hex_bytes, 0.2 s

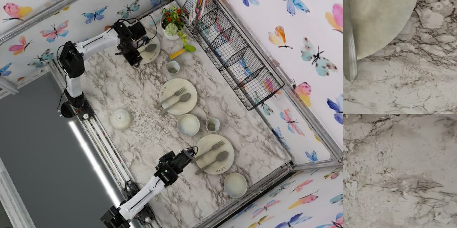R 3 1294 94, 4 94 34, 53 27 -80, 48. L -202 1316 607, 4 100 -6, 60 -7 -80, 91. Camera 1445, 0 97 23, 100 0 0

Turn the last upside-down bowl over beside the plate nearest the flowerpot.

7AE6CB8BB8D27917B597F6D78CF7B479E84F7AA000
